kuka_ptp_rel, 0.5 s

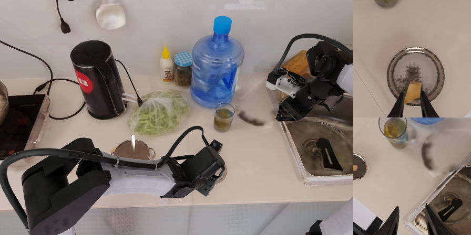R joints -4 96 88 -68 -14 -43, 355 -291 173, 25 23 -94, 67 -74 0, 36. L joints -63 105 57 -7 -14 -18, 238 -54 32, 48 -38 -79, -63 -78 -1, 23. Camera -103 43 725, 64 -2 -77, -3 -100 0

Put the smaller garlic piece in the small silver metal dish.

R: PTP_REL {A1 0.02, A2 -0.02, A3 -0.02, A4 -0.07, A5 -0.24, A6 0.31}
R: GRIP(36.8)
L: PTP_REL {A1 -0.38, A2 0.04, A3 -0.42, A4 0.60, A5 -0.50, A6 -0.12}
L: GRIP(17.6)
